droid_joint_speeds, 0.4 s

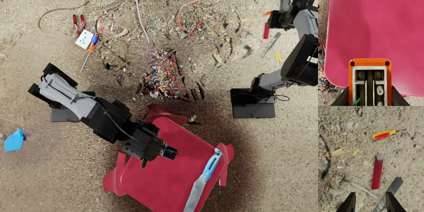R joints -20 80 51 -35 -7 -13, 310 -492 107, 45 -4 -89, -9 -100 0, 42. L joints -123 111 131 -88 -3 -6, -216 47 293, -15 -35 -93, -90 43 -2, 51. Camera -255 21 1019, 21 0 -98, -2 -100 0

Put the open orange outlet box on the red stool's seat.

[0.02, 0.09, -0.06, 0.15, 0.06, 0.10, 0.55, 0.00, 0.04, -0.03, 0.08, 0.04, 0.10, 0.90]
